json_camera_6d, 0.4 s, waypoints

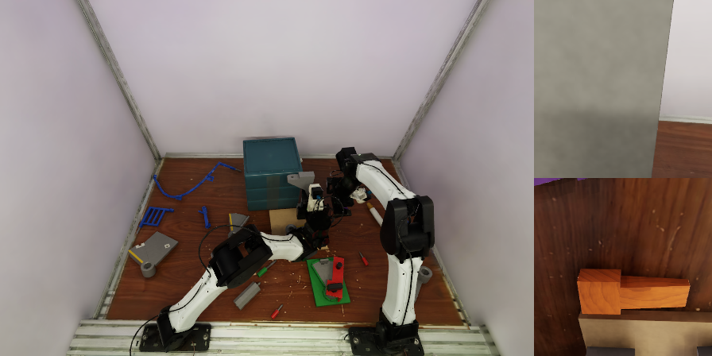R 247 97 945, -19 57 80, 3 82 -57, 98. L 146 50 892, -9 -77 63, 100 -8 4, 23. Camera 874, 0 -64 -77
{"right": {"position": [0.247, 0.097, 0.945], "rotation": [0.982, 0.087, 0.169, 0.027, 0.819, -0.573], "gripper": 0.098}, "left": {"position": [0.146, 0.050, 0.892], "rotation": [-0.017, -0.628, -0.778, 0.996, -0.081, 0.044], "gripper": 0.023}}

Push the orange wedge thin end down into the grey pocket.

{"right": {"position": [0.238, 0.122, 0.982], "rotation": [0.983, 0.088, 0.161, 0.019, 0.826, -0.563], "gripper": 0.098}, "left": {"position": [0.147, 0.053, 0.895], "rotation": [-0.007, -0.634, -0.773, 0.997, -0.065, 0.044], "gripper": 0.000}}
